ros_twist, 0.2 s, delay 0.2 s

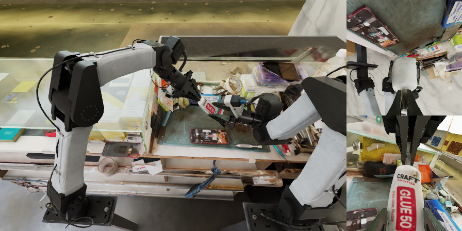R 343 -128 117, 38 92 -10, 89 -34 29, 49. L 356 -62 167, -14 -74 -66, 92 -35 20, 10. Camera -72 1 573, 64 5 -77, 5 -100 -2

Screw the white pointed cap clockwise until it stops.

right_twist: {linear: {x: 0.006, y: -0.002, z: -0.006}, angular: {x: 0.00, y: 0.00, z: 0.00}}
right_gripper: {position: 0.038}
left_twist: {linear: {x: 0.000, y: 0.001, z: -0.002}, angular: {x: -0.20, y: -1.09, z: -0.95}}
left_gripper: {position: 0.003}
